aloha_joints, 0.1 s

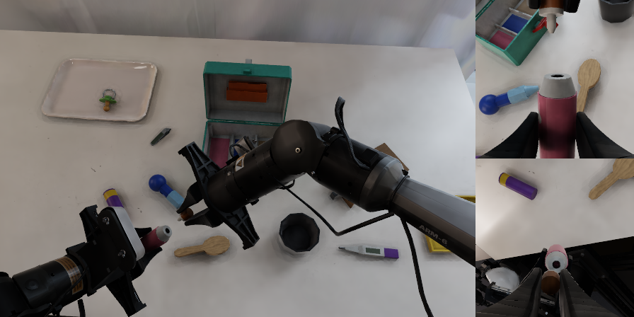R joints 40 97 -74 44 50 65, 193 88 199, -10 66 -74, -68 -59 -43, 14. L joints -48 37 -13 3 23 14, 158 159 144, 54 -48 -70, -80 -54 -25, 29. Camera 6 10 693, 50 2 -87, 5 -100 1
[-0.835, 0.640, -0.231, 0.045, 0.396, 0.247, 0.29, 0.706, 1.693, -1.287, 0.775, 0.865, 1.128, 0.14]

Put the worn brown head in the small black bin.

[-0.835, 0.640, -0.231, 0.045, 0.396, 0.247, 0.00, 0.698, 1.683, -1.278, 0.769, 0.883, 1.123, 0.00]
